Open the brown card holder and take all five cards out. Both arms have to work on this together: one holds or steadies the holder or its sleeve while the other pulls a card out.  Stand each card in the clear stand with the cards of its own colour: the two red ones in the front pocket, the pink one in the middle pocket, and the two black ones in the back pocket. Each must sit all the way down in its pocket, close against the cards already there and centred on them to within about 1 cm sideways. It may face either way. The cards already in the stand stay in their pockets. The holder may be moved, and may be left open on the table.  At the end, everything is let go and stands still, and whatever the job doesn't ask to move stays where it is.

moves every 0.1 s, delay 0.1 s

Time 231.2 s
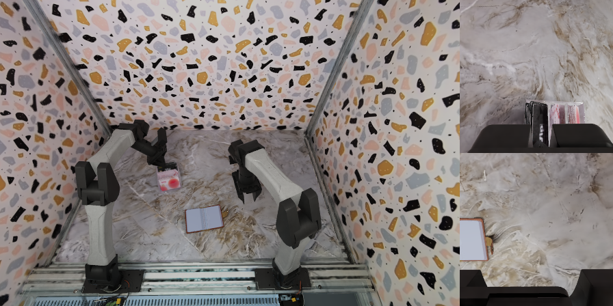C551 R523688342506600499597495522040 L424704390561579509532485407000

L504499502
L504499502
L504499502
L504499502
L503500501
L502500501
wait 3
L500497499
L501492496
L501485494
L500478491
L498469489
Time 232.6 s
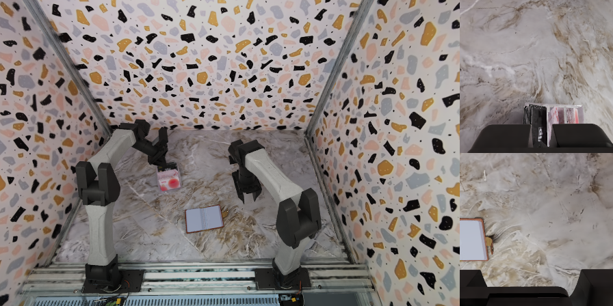C551 R523688342506600499597495522040 L425704389561578508532485407000

L496460487
L491455483504500500514
L486453477506500500511
L479453471508500501525
L475457466508501502510
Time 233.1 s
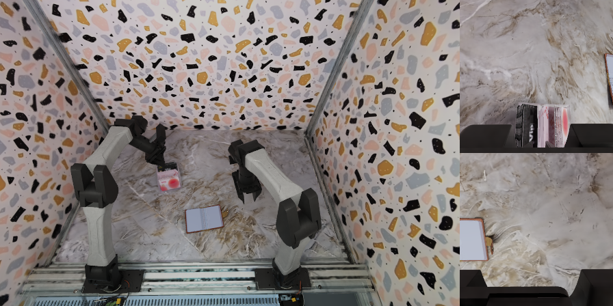C551 R523688342506600499597495522040 L425695386561578509532486406017

L470463466508501503523
L469469466508501503513
L477480474506501503509
L486487481504501502500
L492493489502501501500
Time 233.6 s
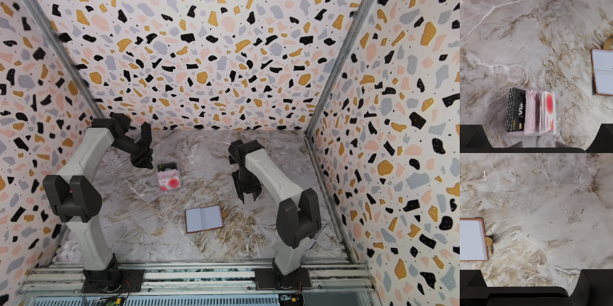C551 R523688342506600499597495522040 L417683377560578517533495406041

L494497490
L494497491
L494497491
L494497491
L494497491
L494497491
L494495492
L495493494
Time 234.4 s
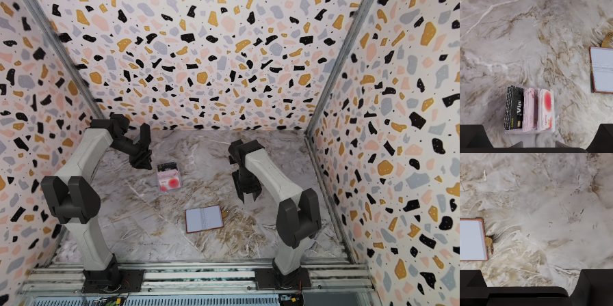C551 R523688342506600499597495522040 L416683376560579516532495405040

L498494496
L499497497
L500499497
L500499497
L500499497
L500498497
L500498498
L500497498
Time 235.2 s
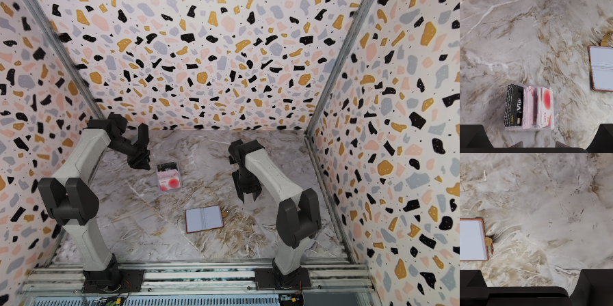C551 R523688342506600499597495522040 L415682375559579517532496405040

L500497498
L500497498
L500497498
L500497498
L500497498
L499498498
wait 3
L500502500
